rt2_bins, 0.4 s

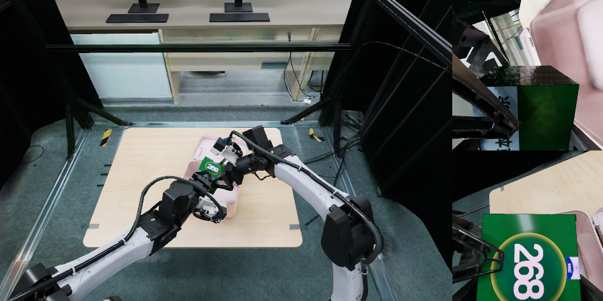R 389 40 213, 6 83 -55, 94 -23 -26, 88. L 365 80 215, 86 -35 -38, -21 42 -88, 72. Camera -51 7 866, 64 0 -77, -1 -100 -1

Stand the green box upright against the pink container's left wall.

0 128 127 128 128 128 126 65 128 128 128 128 128 128 72
